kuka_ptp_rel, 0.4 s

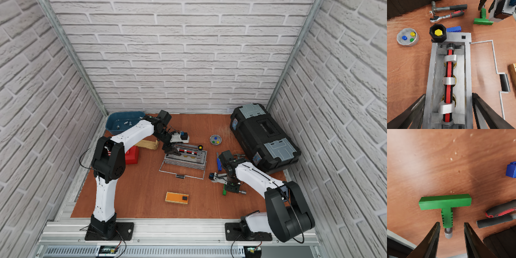R joints 20 78 39 -49 9 -54, 197 -260 41, 8 -14 -99, 96 -27 12, 40. L joints -26 123 102 -56 36 69, 375 10 113, -9 -62 -78, -98 18 -3, 64. Camera -123 -59 886, 64 0 -77, 0 -100 1

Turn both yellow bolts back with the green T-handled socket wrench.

R: GRIP(39.6)
L: PTP_REL {A1 0.01, A2 1.30, A3 0.25, A4 -0.18, A5 -0.08, A6 0.03}
L: GRIP(22.7)
